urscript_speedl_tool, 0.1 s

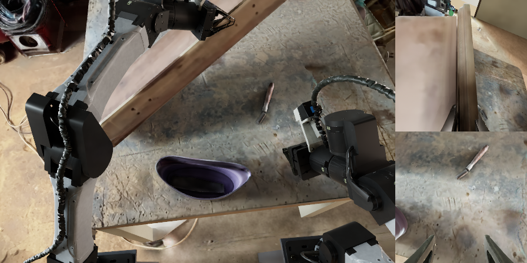R 210 571 231, -20 79 58, 94 0 33, 58. L 55 449 499, 87 39 31, 42 -26 -87, 18. Camera 705, -3 90 43, 100 3 0

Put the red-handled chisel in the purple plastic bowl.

speedl(in_tool([0.080, 0.023, 0.123, -0.20, -0.25, 0.42]), a=5) # right
rq_move(94) # right
speedl(in_tool([0.000, 0.000, 0.000, -0.02, -0.03, -0.04]), a=5) # left
rq_move(255) # left
